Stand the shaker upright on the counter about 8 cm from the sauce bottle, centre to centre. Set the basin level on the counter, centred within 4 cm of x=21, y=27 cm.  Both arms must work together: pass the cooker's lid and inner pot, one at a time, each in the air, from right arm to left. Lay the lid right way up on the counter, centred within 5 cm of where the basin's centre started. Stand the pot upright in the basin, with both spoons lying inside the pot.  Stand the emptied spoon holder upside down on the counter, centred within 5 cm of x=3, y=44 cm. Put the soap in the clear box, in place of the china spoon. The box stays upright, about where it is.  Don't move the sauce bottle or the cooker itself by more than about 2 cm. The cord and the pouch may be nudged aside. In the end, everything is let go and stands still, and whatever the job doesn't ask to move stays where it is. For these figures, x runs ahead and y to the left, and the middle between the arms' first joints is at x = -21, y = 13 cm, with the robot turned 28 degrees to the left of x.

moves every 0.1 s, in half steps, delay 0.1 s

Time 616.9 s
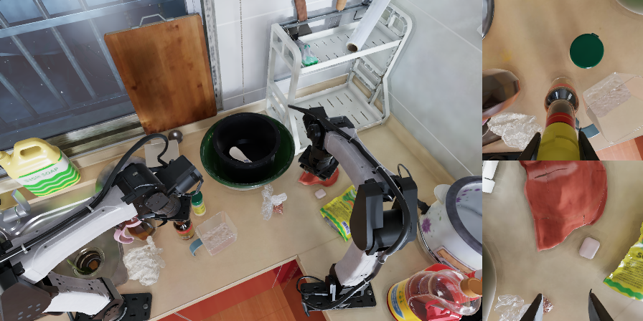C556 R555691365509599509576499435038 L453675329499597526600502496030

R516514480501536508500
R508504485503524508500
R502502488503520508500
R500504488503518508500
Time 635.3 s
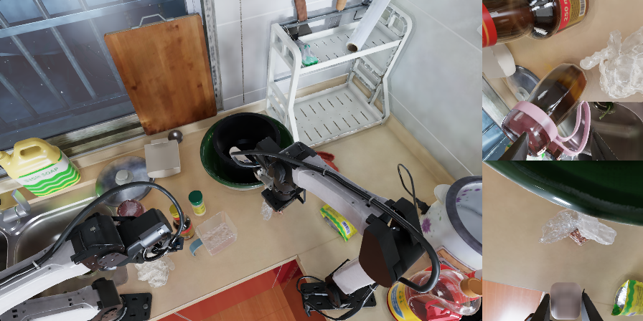C556 R522686339500600507574495567026 L430677317485587547497547412059

R441472480499444506500 L509458509500452466521
R443474477499444506500 L507458509500452466515
R443474477497444506500 L505460509498452466519
R441474478497444506500 L505460509498452466512
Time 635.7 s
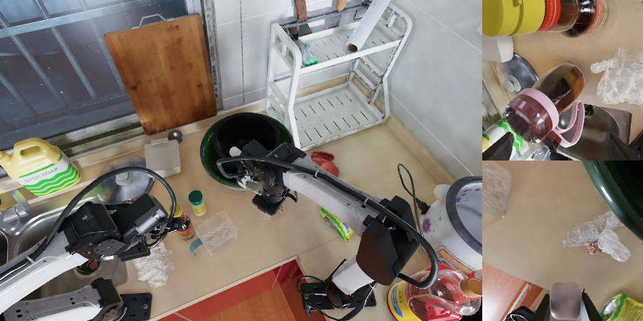C556 R514683336499600506552495585026 L430672318487590542524544414085

R439476478497444504500 L503464510498452466506
R440476476497444504500 L503466510498452466500
R440476476497444504500 L500468512498452468500
R440476476497444506500 L498470512498452468500
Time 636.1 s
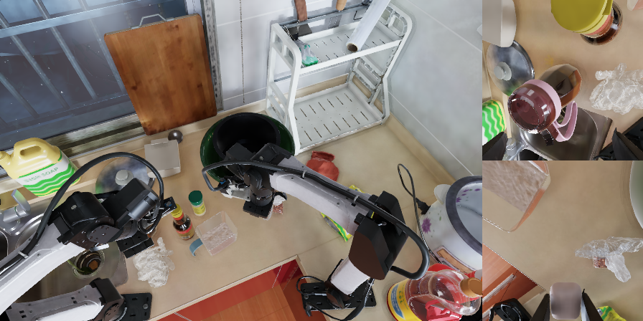C556 R506682333499600505526496596026 L430668320491592537551537422091

R440478476497444506500 L494474513498452468500
R440478474497444504500 L492476513498454468500
R440478474497442504500 L490478513498454468500
R440480474497442504500 L490478515500454470500
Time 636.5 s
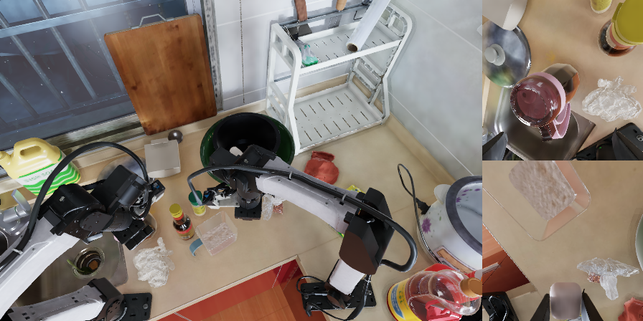C556 R499680331499600504502496600026 L427667322494594534570528435091

R440482474497442504500 L488480518500454470500
R440482474497444504500 L486482520502454469500
R438492474494444503500 L483484524504454469500
R436500476494444503500 L481486525504454469500
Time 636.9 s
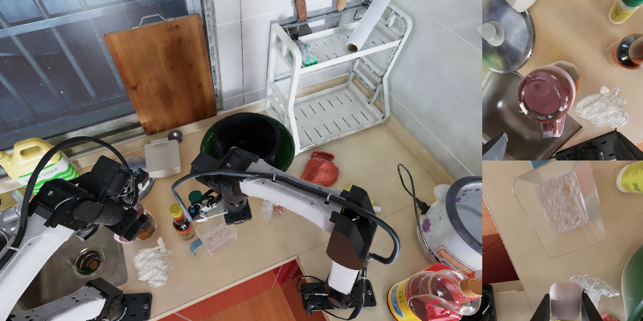C556 R490679327499600504470496595026 L422667325498595531589516457091

R453502480494460503500 L490486515503470477500
R464510485492470503500 L495488509502478482500
R468512490493478505500 L499490508502484486500
R468516490493482505500 L495490511504484487500
